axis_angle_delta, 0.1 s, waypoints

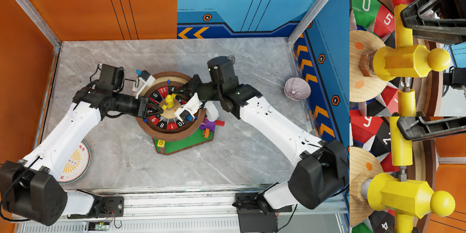R 361 0 203, 27 80 -53, 33 44 83, 14. L 300 65 202, 1 -85 -52, -42 -48 77, 14. Camera 33 21 837, 36 -1 -93, -3 -100 0

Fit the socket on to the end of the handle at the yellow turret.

right position: -0.2 0.2 0.1; rotation: 0.54 0.31 0.78 0.7; gripper: 0.0
left position: 0.7 -0.4 0.1; rotation: 0.11 0.32 0.94 0.6; gripper: 0.0
